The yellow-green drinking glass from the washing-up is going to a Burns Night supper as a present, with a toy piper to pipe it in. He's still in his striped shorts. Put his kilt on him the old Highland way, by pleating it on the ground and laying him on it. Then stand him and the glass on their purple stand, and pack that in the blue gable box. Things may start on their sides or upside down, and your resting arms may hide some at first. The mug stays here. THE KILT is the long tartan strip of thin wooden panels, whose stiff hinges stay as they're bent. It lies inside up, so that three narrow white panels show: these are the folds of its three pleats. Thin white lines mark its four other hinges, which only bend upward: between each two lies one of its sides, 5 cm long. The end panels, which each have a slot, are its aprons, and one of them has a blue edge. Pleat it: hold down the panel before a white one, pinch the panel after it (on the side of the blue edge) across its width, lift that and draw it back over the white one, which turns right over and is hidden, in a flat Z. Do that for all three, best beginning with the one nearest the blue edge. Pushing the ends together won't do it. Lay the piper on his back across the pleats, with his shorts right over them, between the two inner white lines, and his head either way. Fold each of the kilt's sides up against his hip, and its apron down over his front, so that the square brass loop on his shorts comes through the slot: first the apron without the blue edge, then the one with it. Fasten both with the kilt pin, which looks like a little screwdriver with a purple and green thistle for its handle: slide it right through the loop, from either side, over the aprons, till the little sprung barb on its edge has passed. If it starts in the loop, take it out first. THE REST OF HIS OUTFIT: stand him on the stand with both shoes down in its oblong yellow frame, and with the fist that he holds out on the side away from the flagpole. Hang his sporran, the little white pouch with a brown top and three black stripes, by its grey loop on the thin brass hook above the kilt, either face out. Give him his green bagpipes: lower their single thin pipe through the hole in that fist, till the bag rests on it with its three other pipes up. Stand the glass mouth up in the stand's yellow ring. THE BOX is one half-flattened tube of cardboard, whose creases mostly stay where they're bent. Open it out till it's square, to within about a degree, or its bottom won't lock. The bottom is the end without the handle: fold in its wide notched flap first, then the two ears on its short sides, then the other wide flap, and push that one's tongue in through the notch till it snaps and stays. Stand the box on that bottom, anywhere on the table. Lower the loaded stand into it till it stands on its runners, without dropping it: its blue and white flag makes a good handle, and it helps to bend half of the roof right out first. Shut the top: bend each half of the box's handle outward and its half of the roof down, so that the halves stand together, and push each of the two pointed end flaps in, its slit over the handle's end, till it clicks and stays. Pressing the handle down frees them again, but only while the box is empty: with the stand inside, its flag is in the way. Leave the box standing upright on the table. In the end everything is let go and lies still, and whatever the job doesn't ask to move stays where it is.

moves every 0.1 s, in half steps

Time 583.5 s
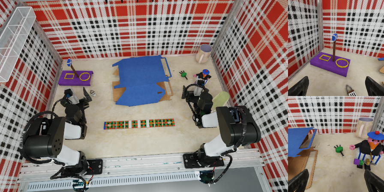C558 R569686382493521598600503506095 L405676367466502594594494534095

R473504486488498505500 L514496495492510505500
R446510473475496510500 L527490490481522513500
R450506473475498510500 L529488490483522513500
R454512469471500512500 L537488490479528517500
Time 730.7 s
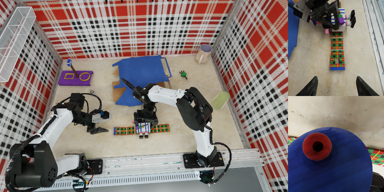C558 R498706323480586453597523501080 L454689322570571504506500400065

R490496503
R492496503
R492496503
R492496503
R492496503
R492496503
R492498503
R492498503
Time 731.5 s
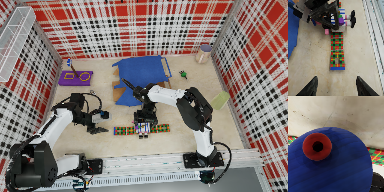C558 R498706323479586453597524500080 L454689322570571504506500400065

R494498504
R496498504
R496498504
R492498501500496502490
R486498499500494502490
R488500499
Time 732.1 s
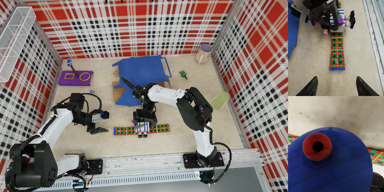C558 R497705324478586454597526501080 L454689322570571504506500400065

R494504498
R498520496498496500490
R498532496
R498534496
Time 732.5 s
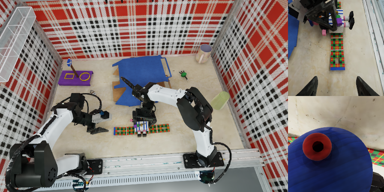C558 R496704325476586455596527501080 L454689322570571504506500400065

R500538494
R505542490496496498490
R507546488496496496490
R507548488496496496490
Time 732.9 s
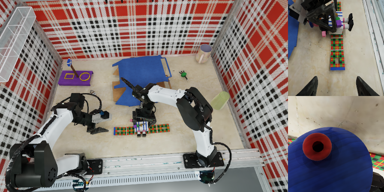C558 R495706325475586456596528501080 L454689322570571504506500400065

R505542490496496496490
R504538492496496494490
R509530491495498492490
R515522491493500492490
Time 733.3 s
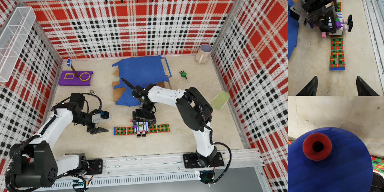C558 R495707325474586457596529501080 L454689322570571504506500400065

R515522491493500492490
R515522491493500492490
R513522487493498492490
R511522487493498492490
R511522489493498492490
R511522491495498492490
R511522491495498492490
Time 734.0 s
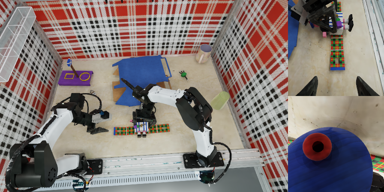C558 R496707325475586456596528501080 L454689322570571504506500400065

R508520493494498494490
R508520493494500494490
R508520493494500494490
R508520493494498494490
R508520493494498494490
R508520493494498494490
R508520493494498494490
R508520493494498494490
R506516494496498494490
R504510496
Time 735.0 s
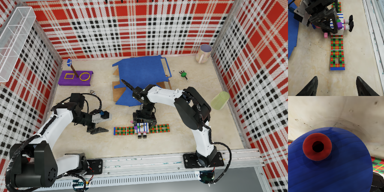C558 R496709324477586454596526500080 L454689322570571504506500400065

R504508498
R504508500
R504508500
R504508500
R504508500
R504508500
R504508500
R504506500
R504506500
R504506500
R504506500500500498515
R504506500500500498515
